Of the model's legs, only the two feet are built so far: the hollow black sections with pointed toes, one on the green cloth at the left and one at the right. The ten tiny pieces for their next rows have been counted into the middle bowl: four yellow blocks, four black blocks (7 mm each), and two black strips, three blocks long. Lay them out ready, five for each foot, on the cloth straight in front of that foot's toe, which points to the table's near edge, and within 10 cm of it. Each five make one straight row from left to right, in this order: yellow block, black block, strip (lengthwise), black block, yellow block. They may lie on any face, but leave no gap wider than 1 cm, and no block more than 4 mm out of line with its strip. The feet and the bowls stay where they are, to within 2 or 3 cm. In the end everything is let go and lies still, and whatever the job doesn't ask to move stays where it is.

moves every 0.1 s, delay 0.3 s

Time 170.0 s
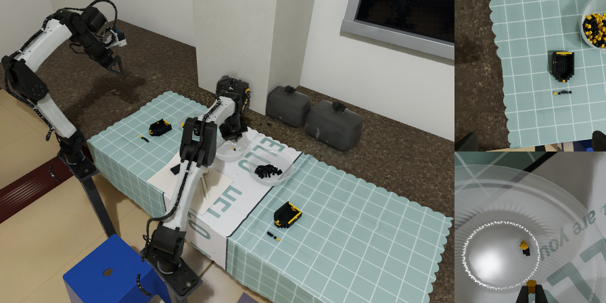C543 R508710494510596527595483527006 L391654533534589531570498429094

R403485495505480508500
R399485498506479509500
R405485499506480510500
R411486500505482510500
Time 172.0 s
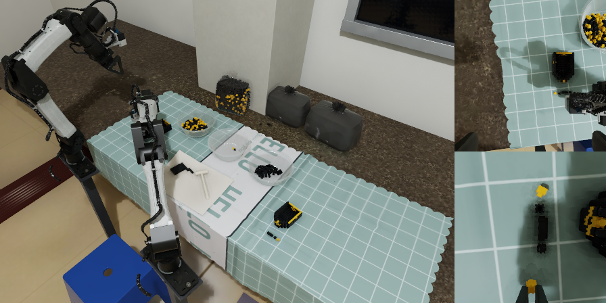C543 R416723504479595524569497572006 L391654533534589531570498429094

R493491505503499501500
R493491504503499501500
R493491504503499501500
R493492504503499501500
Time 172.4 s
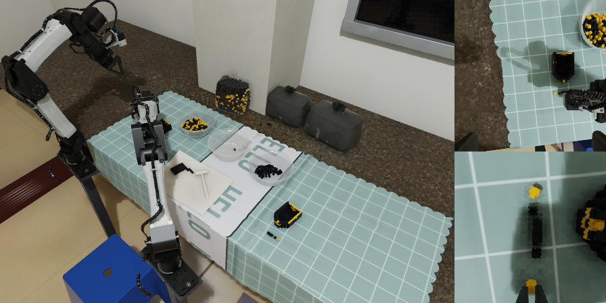C543 R417724506479595525570496571006 L391654533534589531570498429094

R493492504503499501500
R493492504503499501500
R493492504503499501500
R493492504503499501500
R493492504503499501500
R494492503
R496493503
R498494503
R500494502
R500494502
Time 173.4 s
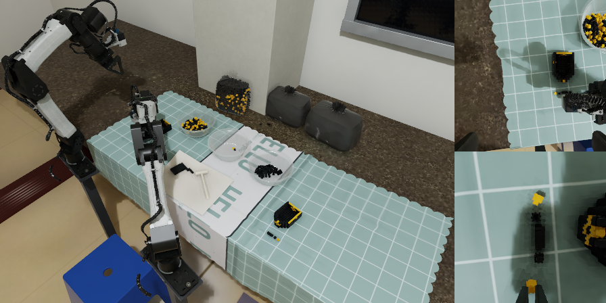C543 R415723506479594526570496572006 L391654533534589531570498429094

R500494502
R500494502
R500495501
R500496501
R500496500
R500496500
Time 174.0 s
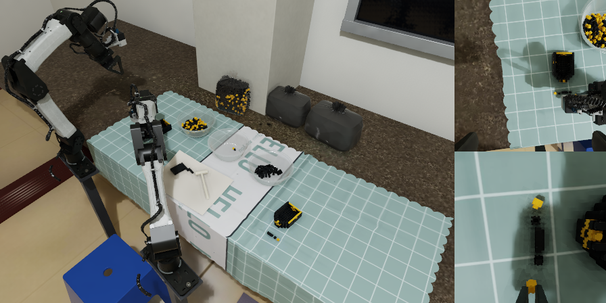C543 R415723506479594527570495572006 L391654533534589531570498429094

R500496500
R502498502500502500500
R503500504501504500500
R504503505501505499500
R505507505501506499500
R506510505500506498500
R506511504500505499500
R505514500498503499500
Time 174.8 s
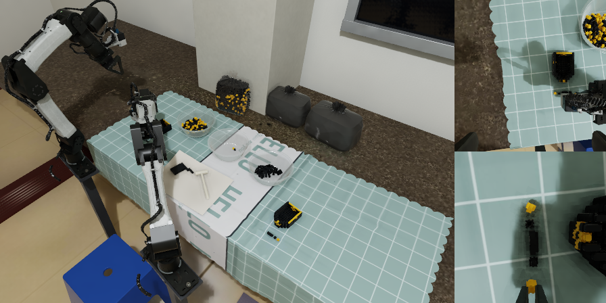C543 R415722508479593529572494569006 L391654533534589531570498429094

R504515499498502499500
R504519496496502498500
R504521494495501498500
R504523493494501498500
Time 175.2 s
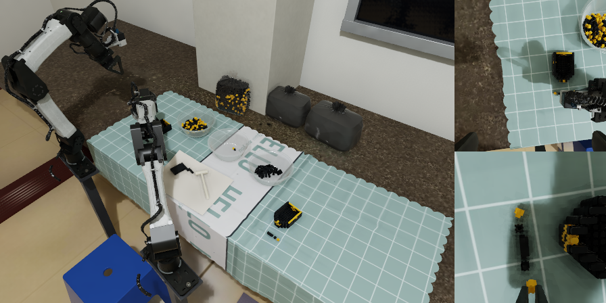C543 R416722510481593532574492567006 L391654533534589531570498429094

R504521493495500499500
R504519493495500499500
R504517493495500499500
R504519493495501498500
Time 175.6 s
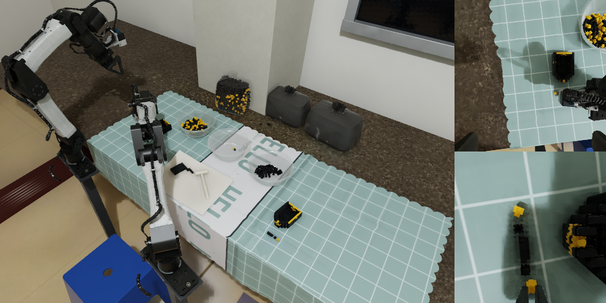C543 R416725509481593530575493566006 L391654533534589531570498429094

R505521493495501498500
R505521493495501498500
R504520493495500498500
R504522492494500498500
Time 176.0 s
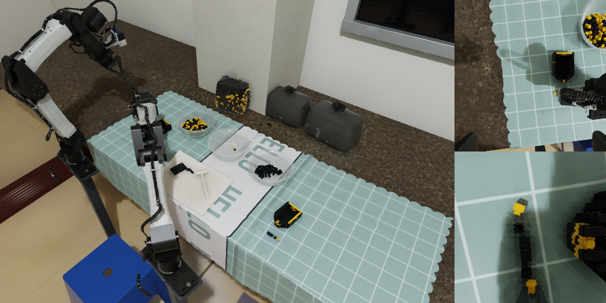C543 R416727509482594529575494566006 L391654533534589531570498429094

R504525491494500498500
R500500500500500500500
R500500500
hold
hold
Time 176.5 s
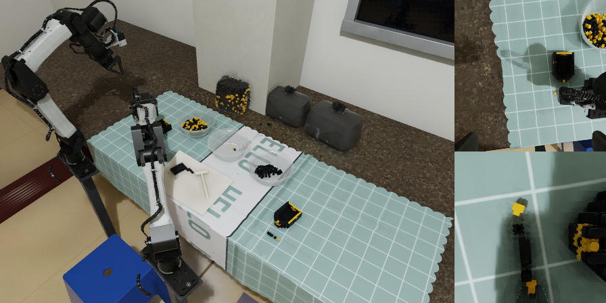C543 R416727509482594529575494566006 L391654533534589531570498429094

R499501499
R498501497499499501500
R498501497
R499501497
R499501498
R499501497
R499501498
R499501498
R499501498
R499501498
R500501498
R500501498
R499501498
R499501498
R499501498
R500501498
R500501498
R499501498
R499501498
R499501498
R499501498
R499501498
R499501497
R500501498
R500501498
R500501498
R500501498
R501501496498500500500
R503500494497500498500
R503500494498500498500
R503500495
R503501496
R503501496
